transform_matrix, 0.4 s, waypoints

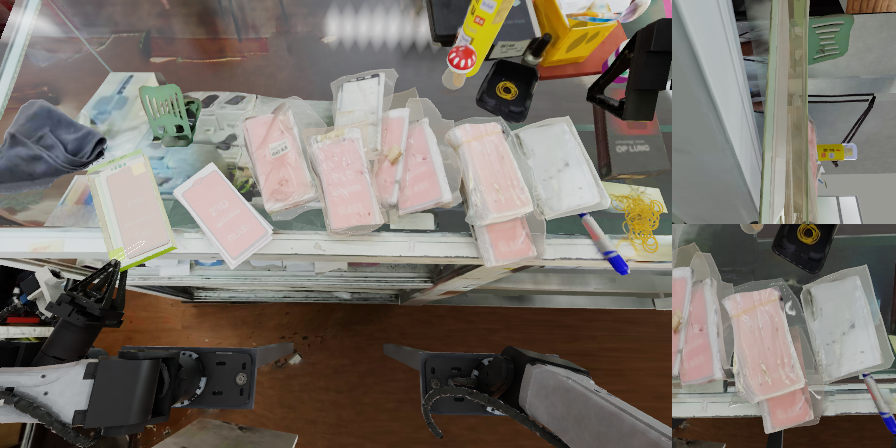R 273 -274 306, 47 0 -88, -2 -100 -1, 93. L 161 366 7, 93 -36 -2, 0 -5 100, 19. Camera 68 0 558, 30 1 -95, 2 -100 -1
right matrix: 0.880 -0.016 0.474 0.273 -0.020 -1.000 0.004 -0.274 0.474 -0.013 -0.880 0.306; gripper: 0.093
left matrix: 0.364 0.005 0.931 0.161 0.930 -0.046 -0.364 0.366 0.041 0.999 -0.021 0.007; gripper: 0.019

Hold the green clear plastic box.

left matrix: 0.354 0.004 0.935 0.161 0.935 -0.018 -0.354 0.364 0.015 1.000 -0.010 0.036; gripper: 0.000
